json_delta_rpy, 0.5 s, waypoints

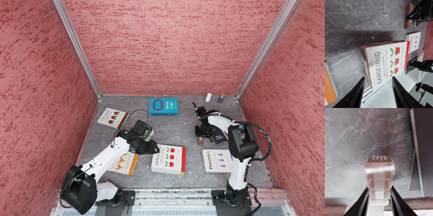R 347 -197 22, -1 0 -100, -13 -99 0, 39. L 203 110 130, 6 -52 -85, -17 -85 51, 57. Camera -139 71 925, 63 -1 -77, 0 -100 1

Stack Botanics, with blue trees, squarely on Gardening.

{"right": {"position": {"x": 1.5, "y": 0.9, "z": -2.9}, "rotation": {"roll": 0.0, "pitch": -0.1, "yaw": -0.6}, "grip": 0.63}, "left": {"position": {"x": -0.2, "y": -0.1, "z": -0.1}, "rotation": {"roll": 0.1, "pitch": 0.0, "yaw": 0.0}, "grip": 0.61}}
